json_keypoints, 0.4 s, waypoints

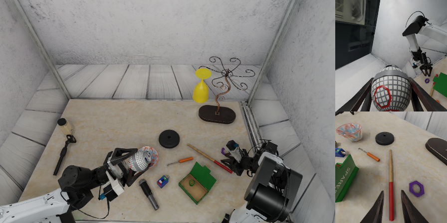R 296 -336 81, 51 63 -59, 79 -61 3, 35. L 146 16 352, 21 -90 38, -39 -44 -81, 64. Camera -131 -80 895, 66 2 -75, 2 -100 -1
{"right": {"points": [235.8, -411.7, 152.5, 274.6, -319.5, 80.7, 318.4, -353.4, 82.1]}, "left": {"points": [120.4, 123.8, 305.8, 129.3, -2.5, 317.6, 161.8, 34.3, 386.0]}}

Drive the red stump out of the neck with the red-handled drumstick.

{"right": {"points": [233.2, -413.0, 146.6, 270.3, -319.6, 75.1, 314.5, -354.0, 75.2]}, "left": {"points": [120.1, 124.0, 306.2, 131.2, 0.0, 322.1, 159.6, 32.1, 382.0]}}
